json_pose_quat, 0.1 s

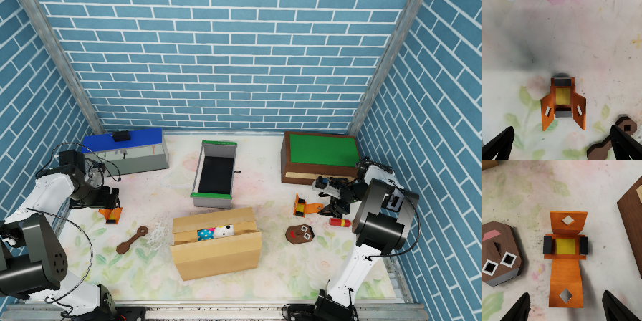R 344 -358 66, 16 59 -79, 97 -24 1, 68. L 322 388 98, 27 -1 -96, 0 -100 0, 94. Camera -132 -48 875, 64 -2 -77, -1 -100 2
{"right": {"position": [0.344, -0.358, 0.066], "rotation": [0.193, -0.746, -0.584, -0.256], "gripper": 0.068}, "left": {"position": [0.322, 0.388, 0.098], "rotation": [0.003, 0.991, -0.001, 0.135], "gripper": 0.094}}

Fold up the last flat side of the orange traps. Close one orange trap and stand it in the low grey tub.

{"right": {"position": [0.346, -0.353, 0.049], "rotation": [0.194, -0.753, -0.574, -0.257]}, "left": {"position": [0.326, 0.387, 0.075], "rotation": [0.004, 0.992, 0.000, 0.128]}}
